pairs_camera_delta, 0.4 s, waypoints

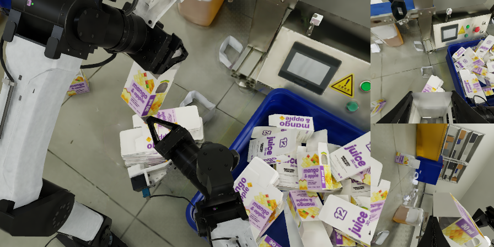R -67 -3 621, -67 -64 38, -19 -34 -92, 2. L -27 -140 541, 54 -5 84, 66 65 -38, 63. Camera 802, 0 -46 -89

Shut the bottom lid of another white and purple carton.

R: position x=+3 y=+1 z=-2 rotation rx=+0.8 ry=+0.6 rz=-0.8 grip=-1 | L: position x=-1 y=+1 z=+0 rotation rx=+0.2 ry=+0.0 rz=-0.1 grip=-2
